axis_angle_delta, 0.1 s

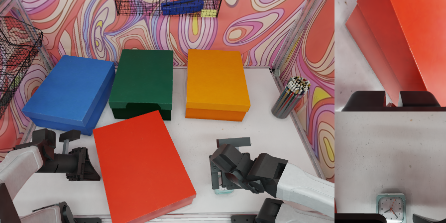R 130 -199 65, 50 3 -87, 6 -100 1, 74. L 149 233 55, 24 -66 -71, -20 -75 63, 0. Camera -110 3 768, 60 -1 -80, -2 -100 1

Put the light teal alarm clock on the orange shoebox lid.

right position: 0.1 0.2 -2.1; rotation: 0.08 0.46 0.88 2.9; gripper: 7.4
left position: 0.0 0.0 0.0; gripper: 0.0
